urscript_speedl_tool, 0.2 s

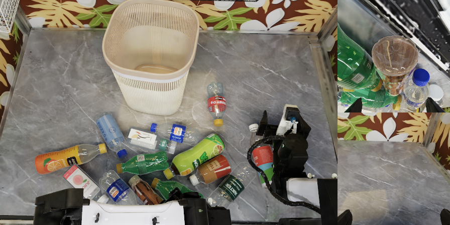R 352 817 364, 20 27 94, 98 -9 -18, 95. L -13 817 92, -26 93 26, -74 -2 -67, 72. Camera 912, 1 91 42, 100 -1 0

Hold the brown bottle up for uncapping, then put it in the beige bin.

speedl(in_tool([0.000, 0.000, 0.000, 0.00, 0.00, 0.00]), a=5) # right
rq_move(0) # right
speedl(in_tool([0.067, -0.027, 0.061, 0.19, 0.10, 0.04]), a=5) # left
rq_move(63) # left
